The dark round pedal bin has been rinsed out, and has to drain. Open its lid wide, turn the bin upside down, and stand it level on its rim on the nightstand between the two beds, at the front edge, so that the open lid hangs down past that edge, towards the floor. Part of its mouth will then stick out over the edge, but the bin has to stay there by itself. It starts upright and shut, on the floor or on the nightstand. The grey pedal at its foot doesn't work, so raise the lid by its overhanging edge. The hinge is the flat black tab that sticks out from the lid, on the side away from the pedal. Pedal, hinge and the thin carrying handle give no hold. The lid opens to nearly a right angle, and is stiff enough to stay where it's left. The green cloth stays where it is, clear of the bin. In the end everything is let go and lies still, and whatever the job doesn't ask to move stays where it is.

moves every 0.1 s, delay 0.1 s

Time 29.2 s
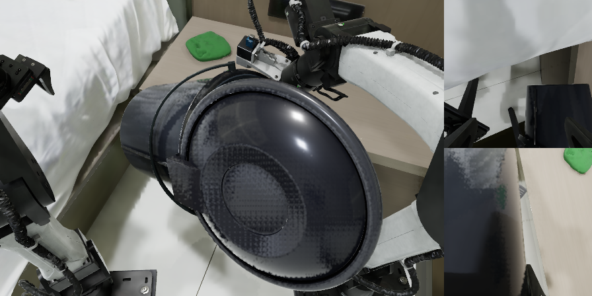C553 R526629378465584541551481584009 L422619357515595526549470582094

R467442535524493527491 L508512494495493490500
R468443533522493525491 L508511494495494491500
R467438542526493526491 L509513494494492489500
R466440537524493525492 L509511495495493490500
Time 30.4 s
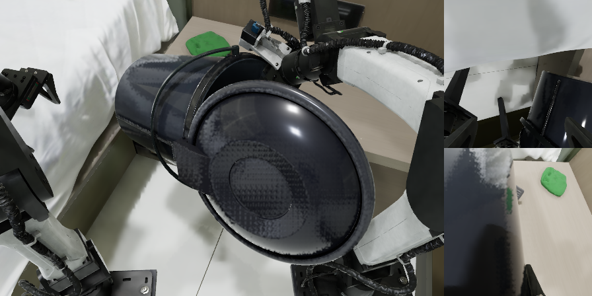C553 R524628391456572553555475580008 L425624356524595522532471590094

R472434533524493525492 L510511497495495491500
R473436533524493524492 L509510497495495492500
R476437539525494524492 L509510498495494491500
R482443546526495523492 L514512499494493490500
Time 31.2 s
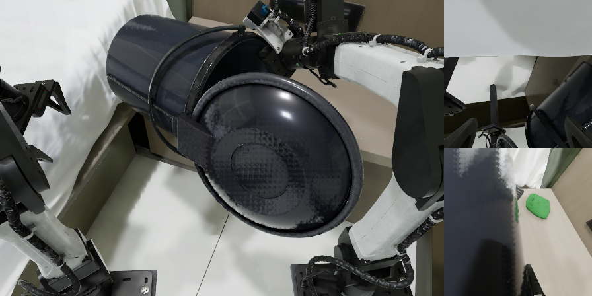C553 R523625407445554563560473575008 L430631355537592516516477596094

R490441548530491525492 L530517505492494485500
R493443547530490524492 L533517507491495484500
R497443546531489524492 L535517508491495483500
R498441543530489523492 L534516508492496484500
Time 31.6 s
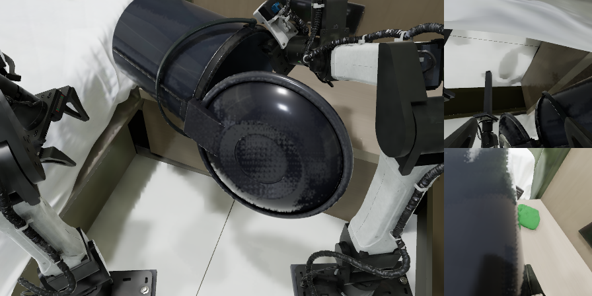C553 R525629420439541568564475573008 L438637357549587511507483598094

R502444540530488522492 L536516508491497483500
R505448535529488520492 L537515508492498483500
R506454532529487519492 L539516508491499483500
R509464525526487517492 L542517507491499482500
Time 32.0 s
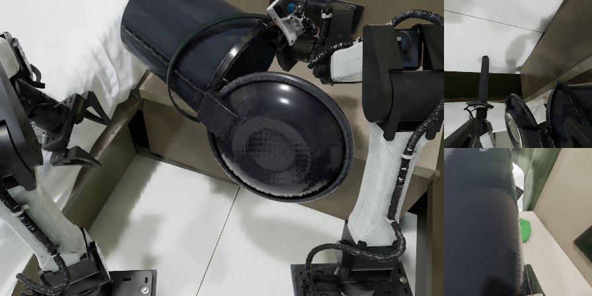C553 R529632432432524569565476572008 L447644360561579505504490599094

R511471520524487515492 L543516508491499482500
R513476516522488514492 L543515508491499481500
R513482513520491510492 L544515508491499481500
R515490510518494507492 L545515508491499481500
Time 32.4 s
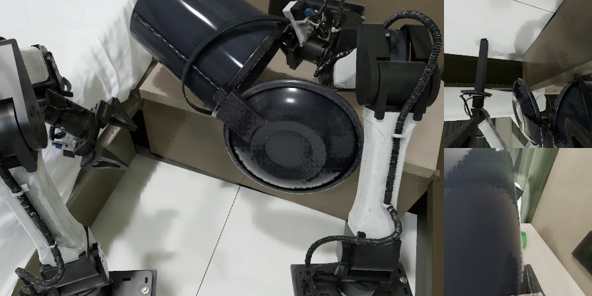C553 R533635439423507564561479576008 L459650363573568499504498600094

R516496508515497504492 L544515507491499481500
R517500508513500502492 L545515507491499481500
R520504509511503501492 L545515506491499481500
R522509510510505500492 L546516506491500481500
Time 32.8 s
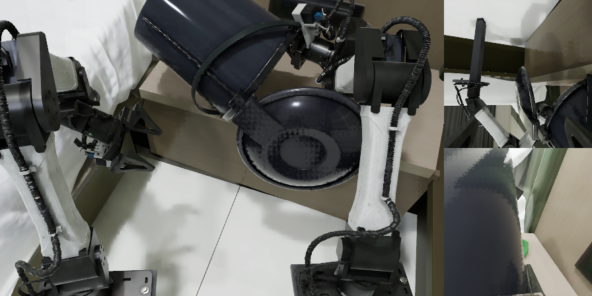C553 R535635440417496556555477580008 L471657366583556493505505600094

R521509510508507500492 L533508504493499485500
R520511510507508499492 L531508505493499485500
R519512510506508499492 L529507506494498486500
R518513511506508498492 L531510505493499486500
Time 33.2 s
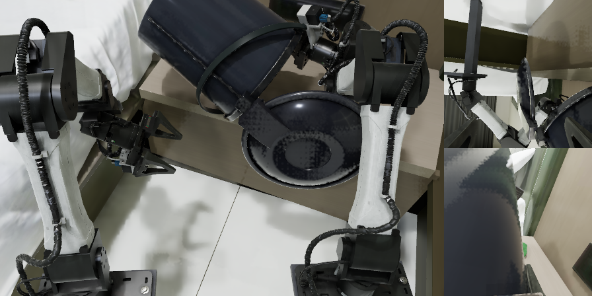C553 R537634441416493554554475580008 L481663368589544490507509599094

R518513511505509498492 L530508505494500487500
R518514510505509498492 L525504506495499488500
R518514510505509498492 L520501507496499489500
R518514510504509498492 L517500508498499491500
